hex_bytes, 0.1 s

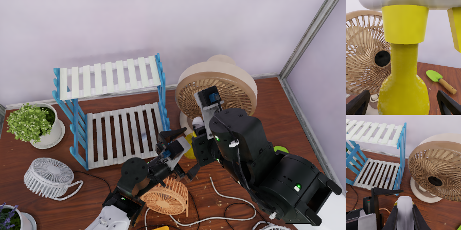R 68 480 249, -33 59 73, 91 0 41, 18. L 63 592 253, 80 -1 59, 59 11 -80, 92. Camera 807, 1 86 50, 100 -1 0

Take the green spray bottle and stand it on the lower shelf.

800800800800800800FFF8058057FB800800800001
